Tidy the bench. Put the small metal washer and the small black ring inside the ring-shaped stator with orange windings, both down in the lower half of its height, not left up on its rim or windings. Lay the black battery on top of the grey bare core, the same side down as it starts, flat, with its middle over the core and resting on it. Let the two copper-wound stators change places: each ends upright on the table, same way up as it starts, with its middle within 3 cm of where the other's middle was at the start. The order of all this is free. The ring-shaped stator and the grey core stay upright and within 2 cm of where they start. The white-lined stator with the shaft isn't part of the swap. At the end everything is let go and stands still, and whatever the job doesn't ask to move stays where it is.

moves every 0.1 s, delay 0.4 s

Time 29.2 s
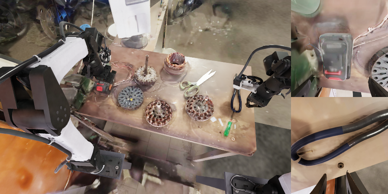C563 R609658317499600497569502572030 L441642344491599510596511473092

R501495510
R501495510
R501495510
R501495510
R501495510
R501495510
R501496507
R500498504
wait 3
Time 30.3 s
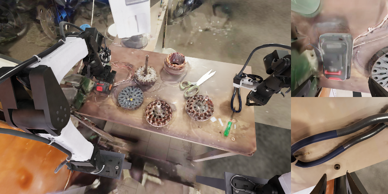C563 R609656319500600500569500572030 L441642344491599510596511473092

R499501499
R499504497
R499505496
R498508492
R498511489
R498510488
R498510489
R498511490
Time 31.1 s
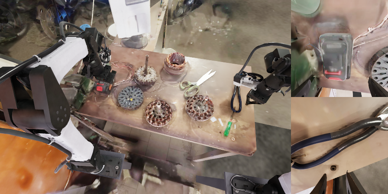C563 R610657321500600502570498572030 L441642344491599510596511473092

R498513490
R498515489497500501500
R498516489496500501500
R497516489496500501500
R497516489496500501500
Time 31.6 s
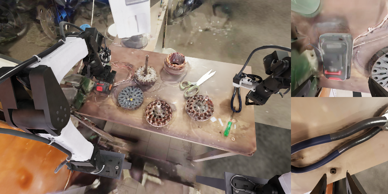C563 R610659321500600503570498572030 L441642344491599510596511473092

R497516489497500501500
R497516489497500501500
R500500500500500500500
hold
hold
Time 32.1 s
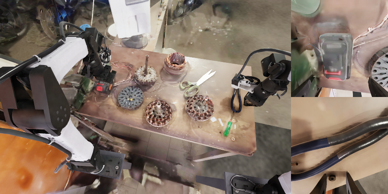C563 R610662321500600503570498572030 L441642344491599510596511473092

hold
R500501500500500500470
R500501500500500500470
R500501500500500500490
R500501500500500500489
R500501500500500500490
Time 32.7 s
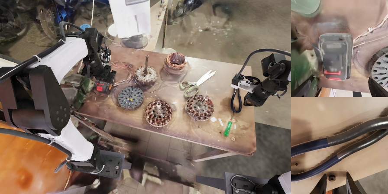C563 R610662321500600503570498572011 L441642344491599510596511473092

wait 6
R498491501 L499506502
R496481502501501501490 L498513504
R488470507503502502490 L497520504
R479462511505504503490 L497522502
R475457515507504504490 L496520501
R466456519509504505490 L496518501
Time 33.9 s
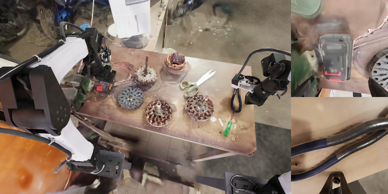C563 R610661322500600504570497571011 L441643346491599511596512473092

R463456521510505506490 L496517501
R460458520510506506490 L496517501
R469466513508505505490 L496512500
R468468513507505505490 L496511499
R465468515508505505490 L495511500
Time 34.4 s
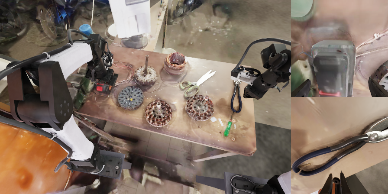C563 R603652328497600508574497568011 L441652347491599511595512472092

R458466520509505506490 L495514500
R466473513506504505490 L495511499
R467477514506504505490 L496506498
R465482514505505505490 L496502499
R458483517505505506490 L496501499
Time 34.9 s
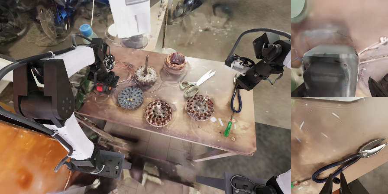C563 R591644335493598516577496563011 L441657348490599511595512472092

R466488512503504505490 L496501499
R467490514503505505490 L497501499500499498460
R465490517504505505490 L497501499500499498460
R458488521505505506490 L501502497499499497460
R466490513504504504490 L501502497499499497460
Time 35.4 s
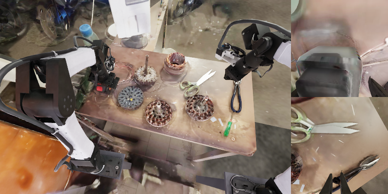C563 R579637342489596524581495559011 L441658347490599510595513472092

R466491514504504505490 L501501497499499497460
R465491517505505505490 L501501497499499497490
R459491521506505505490 L501502497499499497490
R467493513503504504490 L501502497499499497490
R468495513503505503490 L502495497499500497490
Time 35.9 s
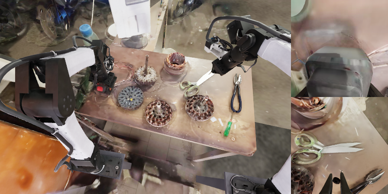C563 R568635350485594530584496554011 L439658348488599511595514472074

R467495518505506503490 L503488496499499497490
R461496521506506504490 L503482497499499497490
R469496514504504503490 L503481499500499497490
R471498514504505502490 L505468502502499497490
R470499519505506503490 L507455504504499497490
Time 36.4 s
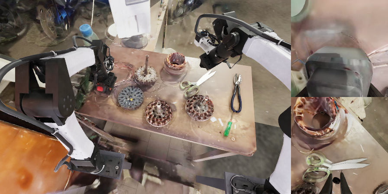C563 R555634359481591537587498550011 L439658348488599511595514472074

R464501523506506503490 L507443509506499497490
R471502514504505502490 L506445518511499498490
R473507514503505502490 L516446517515493498490
R474509518504505502490 L526450507513488499490
R473512521505505502490 L531453501511485499490
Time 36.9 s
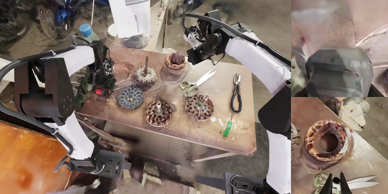C563 R542636368478587544589500545011 L440655341489599498595509471074

R478520515503503501490 L534456501512480499490
R483523511 L534459500514476500490
R489518508 L529462501513477500490
R491514507 L530466499513476500490
R492513506 L531469496512474500490
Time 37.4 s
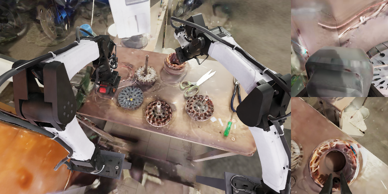C563 R533643376476584549591502541011 L450648338489599498597510478074

R492509505 L528470498512476499490
R494507501 L531474496512476499490
R495506498 L531477496512477498490
R496505497 L529479496511479498490
R496505497 L520488499510484498490
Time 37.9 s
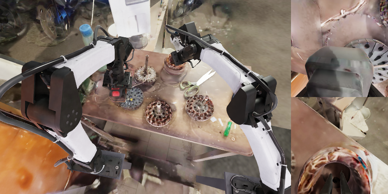C563 R530650380476583550591502540011 L464646332485599497599515500074

R496505497 L510495503508488498490
R496505497 L504500503506492499490
R496505497 L501501502505494499490
R497504497 L501501502504496499490
R497504496 L500501503504497500490
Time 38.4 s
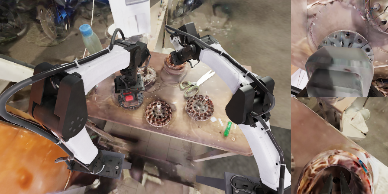C563 R530650380476583550591502540011 L474646328485599500597514519074

R497504496 L500500504504498500490
R497504496 L500500504503498500490
R497504496 L499501503503498500490
R497505496 L499502504503498500490
R497504496 L499499504503498500490
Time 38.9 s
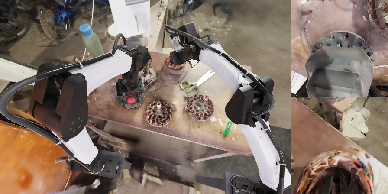C563 R530650380476583550591502540011 L474650328486599502597513523074

R497504496 L499498503502498500490
R497504496 L499498503502498500490
R497504496 L499498503502498500490
R497504496 L499498503502498500490
R497504496 L499498503502498500490
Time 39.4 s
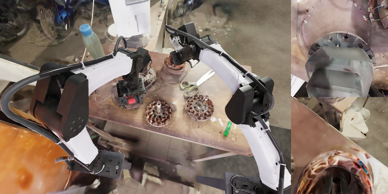C563 R530650380476583551591502540011 L475652328486599502597513523074

R497504496 L499498503502498500490
R498503497 L499498503
R499503497 L499498503
R498502497 L499498503
R499503497 L500498503
R499503497 L500498503
R498503497 L500498502
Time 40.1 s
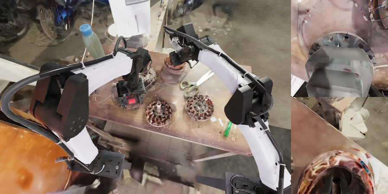C563 R530651380477583551592501540011 L474652328486599502596513523074

R499503497 L500498502
R498502497 L500498502
R499502497 L500498502
R499502497 L500498502
R498503497 L500498502
R498503497 L500498502
R498503497 L500498502
R499503497 L500498502
R498502497 L500498502
R499503497 L501498502
R499502497 L501498502
R498503497 L501498502
R498503497 L500498502
R498502497499500499514 L500498502501500500519
R499503497499500499508 L501498501501500500519
R499503497499500499505 L501498501501500500516
R499505496 L499498495
R499504496 L499498495
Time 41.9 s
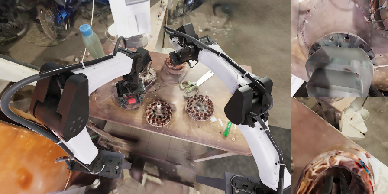C563 R530651380477583551592501540012 L474652328486599503596513524075

R499504496 L499498494
R499504496 L500498494
R500495493 L502488493
R502485489 L503477493
R506469480 L507456493499503499500
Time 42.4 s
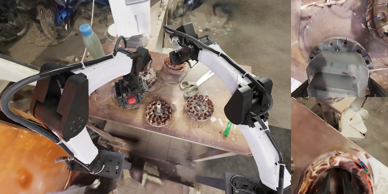C563 R530650381477583552592501539019 L474652330485599506596513525091

R510452471497500499500 L513440495501505497500
R512446464496500499500 L516447494504510495500
R510446464497500500500 L516462492504514495500
R509447464498500500500 L513476487501517496500
R506455473 L509484488499514498500
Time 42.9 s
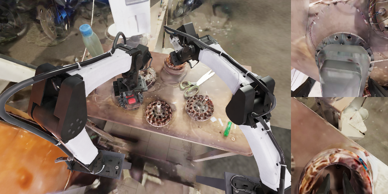C563 R532648376480585548592500539019 L475642328484599504596515524091

R507459471500500500531 L509485486499515498500
R510464464498501500531 L511486483499517498500
R513463457497501499515 L513485480499519498500
R509464468 L508490482498515498500
R509464468500501500500 L508494481497516499460
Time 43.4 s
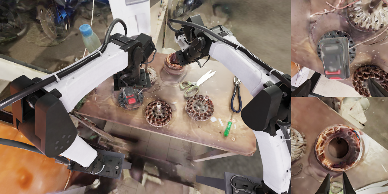C563 R535637365482589542592501538034 L479632327490599514599508512091

R511468463498501499500 L508496477497517499460
R514470456496501499500 L512496474497520499480
R510471467 L509497479497516499500
R510471466500501500500 L511497480497516498500
R512474461498501499500 L512499478497517498500
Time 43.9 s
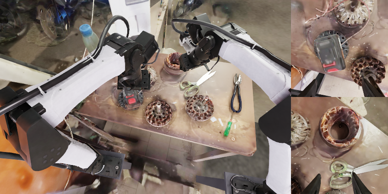C563 R540632351486593534593501537049 L483627323496598520600505495052

R514476453496501498500 L514498475498519498500
R510477466 L510499479497516498500
R511478466499501500500 L510499479497516499500
R514481461498502499500 L512501478497517499500
R516483453496502499500 L515500475498520498500
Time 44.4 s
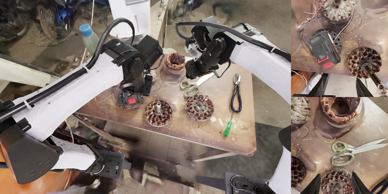C563 R544628336490596526593500536049 L488624318502597525597503478051

R511482464 L510501479497516499500
R511486465500501500500 L510501478497517499500
R513493460499501500500 L513503476498519499500
R514496457498501499500 L515503474498520499500
R509499472 L517505472498520499500
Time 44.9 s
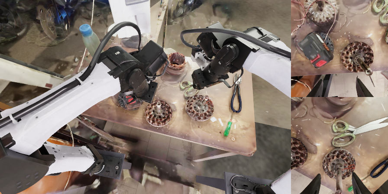C563 R548624323492598521594500534049 L493621313510595528592502462051

R504503487 L518508473498518500500
R502507495 L516510474497516500500
R502505495 L511510478496513501500
R502500495 L506512485496509501500
R503497495 L503514489496507502500
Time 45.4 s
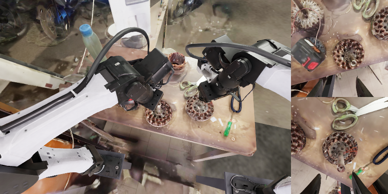C563 R551627312494598517594500533049 L499621307519594530583501445051

R502495495 L501515490495506502500
R502495495 L501515490495505502500
R502494495 L501515491495505502500
R502494495 L501516491494505503500
R502494495 L500515491494505503500
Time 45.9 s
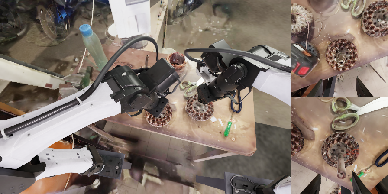C563 R551629312494598517595500533049 L503623305522593530579501439051

R502494495 L500514491494505503500
R502494495 L499514490494505504500
R502494496 L499513490494505504500
R501493498 L499512490494504504500
R500496499 L499512490494504504500
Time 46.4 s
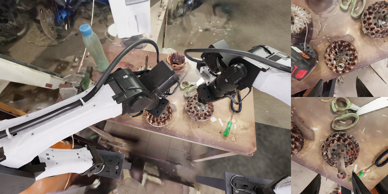C563 R551630312495598517595500533049 L504625306523592531579501439051

L499512490494504504500
L499512490494504504500
L499512490494504503500
L499511491494504503500
L499507493496503502500
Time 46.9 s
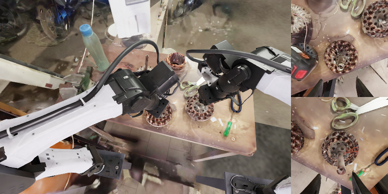C563 R552628311494598518594500533049 L504625306523592531579501439051

L499505494497503502500
L498504495497502502500
L498505495497502502500
L498505495497502502500
L498505495497502502500
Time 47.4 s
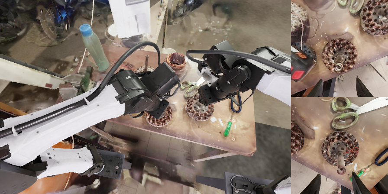C563 R552628311494598518594500533049 L504627305522593528578500437051

L498504495497502502500
L498504495497502502500
L499503496498502501500
L499503497
L499503497
L499503497
L499502497
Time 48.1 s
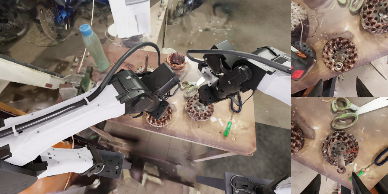C563 R552628311494598519594500533049 L504627304522594527577500437051

L499502498
L500502498
L500502498
R502509501 L502511501
R503518502 L504520504
R504527502 L506530507
R505531503 L506534508498501502500
R505531504 L505532507
R504531504497500499500 L503529507
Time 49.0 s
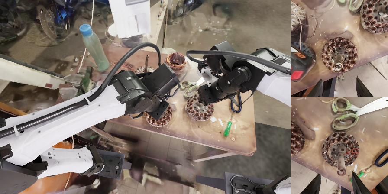C563 R551630311493598520594500533049 L505630305522594527577500436051

R504524503497499499500 L500518505
R504519501496499498500 L498509503
R505514500496500498460 L498503503499499500460
R505512501496500498460 L499502503499499500460
R504512501496500498471 L499502503499499500470
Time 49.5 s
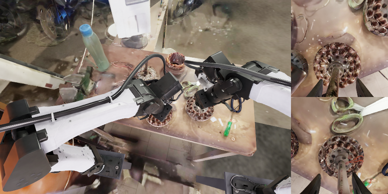C563 R551639313492597522594500533049 L508642307521594526576501435051

R499511499495499501485 L502502499498501499484
R499511499495499501485 L502502499498501499485
R499511499495499501485 L502502499498501499485
R499511499495499501490 L502502499
R499511499495499501490 L502502499
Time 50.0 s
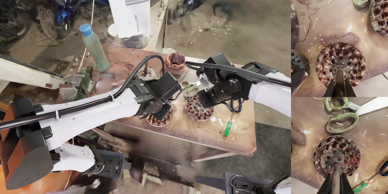C563 R553639313495597523595498532016 L506642308520594527577502436016

R497501502497499501490 L507489502500501497490
R495489505499499502490 L511477506502501496490
R495472508500499502490 L513458509503501495490
R495454512502499503490 L516438513504501493490
R498444511503499504490 L514420513506501492490
R495448516508499506490 L521424519510501488490
R490453525513499508490 L528431525514500483490
R493448526513500508490 L523424523513500484490
R495451522511500506490 L514428517511500488490
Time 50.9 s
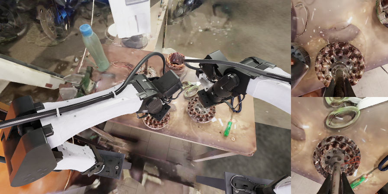C563 R555637309499599511594497533016 L502639304510598517576503435015

R496456520511501506490 L513431516511500488490
R495464519511501506490 L515440518512499487490
R495466518511501506490 L514443518511499487490
R495466518511501506490 L512446516511499488490
R495466518511501506490 L511448516510499488490
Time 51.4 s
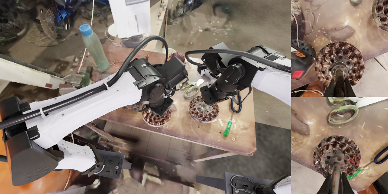C563 R554631311497599512594498534016 L505628305513598518576502435015

R496466518511501506490 L511448516510499488490
R495466518511501505490 L511448516511499488490
R496468517510500505490 L511451517511499488490
R495469515510500505490 L511453516511499488490
R496471514509500505490 L510456516511499488490
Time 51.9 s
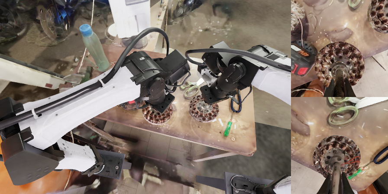C563 R554631311497599513594499534016 L505623305513598518575502434015

R496471514509500505490 L510456516511499488490
R496471514509500505490 L510457516511499488490
R496471514509500505490 L510457516511499488490
R496471514509500504490 L510456515511499488490
R496471514509500504490 L510457515510499488490
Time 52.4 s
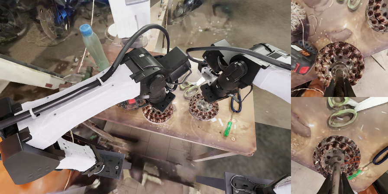C563 R554630312496599514594499534016 L506622306513597518575502434015

R493471513509500505490 L499455519510495489490
R489471513509500505490 L489453522511492489490
R483471512509500505490 L477450525511487489490
R478470512509500505490 L468447527512484489490
R473471510509500505490 L463445526513483489490
R468472509509499506490 L460443524514482489490
R466472508509500506490 L460445523515483490490
R464471508509500506490 L459448522514483491490
R471471509509501506490 L469452518514486491490
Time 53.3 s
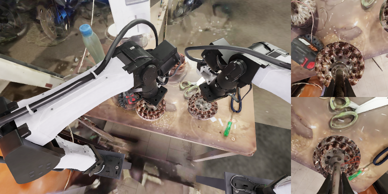C563 R550629312496599515594499535016 L496621311509598516584502445015

R470470509509501506490 L468452518514487492490
R469470509509501506490 L466452518515486492490
R464469509509500506490 L460451520515484493490
R456468508509500507490 L461450519516485494490
R451467506509500507490 L465449518516488494490
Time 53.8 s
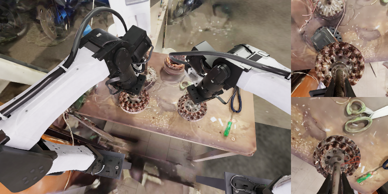C563 R540629311494599515593500537016 L481616316505598518593502463015

R463468507509501507490 L479450515517493494490
R462468507509501508490 L490450513518497494490
R460467506509501507490 L499452511518499494490
R467468509510501507490 L500453510518500494490
R461467507510500508490 L500453510518499494490
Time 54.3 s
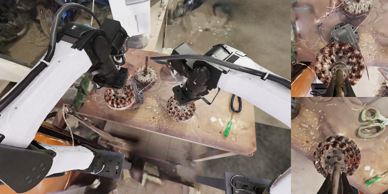C563 R526628310492599515592501540016 L466615320500599516598503482015

R457465505509500509490 L500454509517499494490
R465465507510501509490 L499454509517499494490
R466475506509501509490 L499454510517499494490
R470484505508501507490 L500454510517499494490
R476493508508501506490 L499454510517499494490
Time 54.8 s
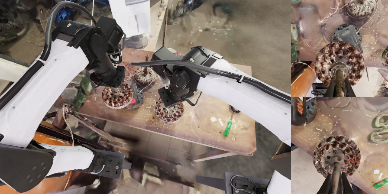C563 R515627309493599515591500542016 L466615320501599517598503482015

R482498509508501506490 L499454509517499494490
R488498509508502506490 L499455509517499494490
R495499507506502504490 L499455509517499494490
R500501503504502501490 L499455509517499494490
R499500503504501501490 L499455509517499494490
